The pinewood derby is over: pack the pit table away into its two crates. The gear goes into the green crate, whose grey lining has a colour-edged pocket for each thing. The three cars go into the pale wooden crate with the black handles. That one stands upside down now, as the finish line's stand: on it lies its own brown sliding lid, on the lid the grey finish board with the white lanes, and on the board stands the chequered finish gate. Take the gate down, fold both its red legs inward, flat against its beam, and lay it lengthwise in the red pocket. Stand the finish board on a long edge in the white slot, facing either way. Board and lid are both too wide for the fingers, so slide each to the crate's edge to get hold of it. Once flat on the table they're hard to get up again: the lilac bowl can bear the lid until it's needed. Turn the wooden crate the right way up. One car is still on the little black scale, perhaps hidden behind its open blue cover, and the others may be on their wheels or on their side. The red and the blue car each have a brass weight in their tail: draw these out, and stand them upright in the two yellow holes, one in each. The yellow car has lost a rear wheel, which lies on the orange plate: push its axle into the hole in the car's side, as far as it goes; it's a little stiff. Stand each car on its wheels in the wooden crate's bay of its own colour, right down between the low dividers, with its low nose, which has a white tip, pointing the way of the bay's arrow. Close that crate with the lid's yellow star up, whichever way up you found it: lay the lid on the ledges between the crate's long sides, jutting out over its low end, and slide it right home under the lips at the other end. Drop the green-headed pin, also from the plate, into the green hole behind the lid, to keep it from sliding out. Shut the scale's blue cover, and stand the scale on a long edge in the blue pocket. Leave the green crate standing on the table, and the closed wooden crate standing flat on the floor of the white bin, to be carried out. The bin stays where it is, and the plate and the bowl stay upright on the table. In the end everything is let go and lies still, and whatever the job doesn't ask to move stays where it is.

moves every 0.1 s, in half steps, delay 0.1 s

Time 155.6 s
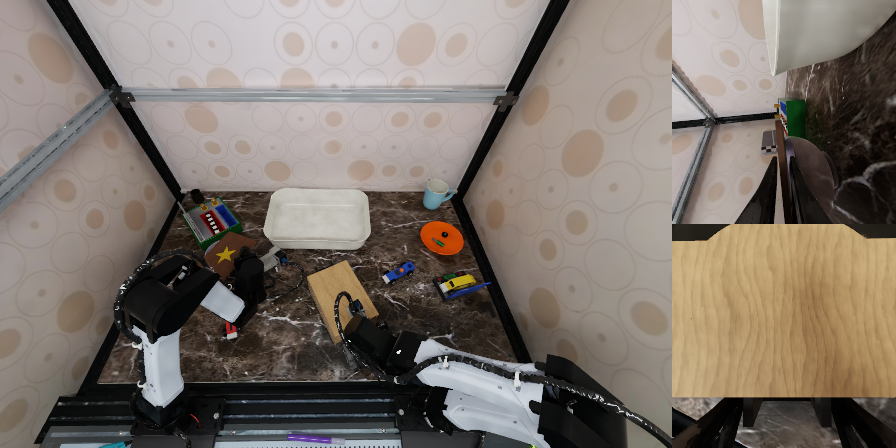C550 R516691308478587544589500545083 L426679372460517590506599484015

L500518500500500500512
L500518500500500500509
L500510500502500499505
hold
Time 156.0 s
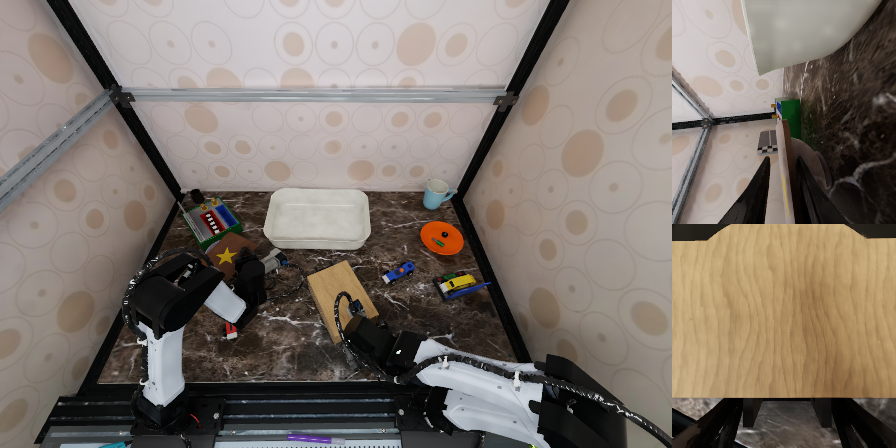C550 R516691308478587544589500545083 L426682372460518590506598483027

L508500486
L516502471
L517504463
L515502469
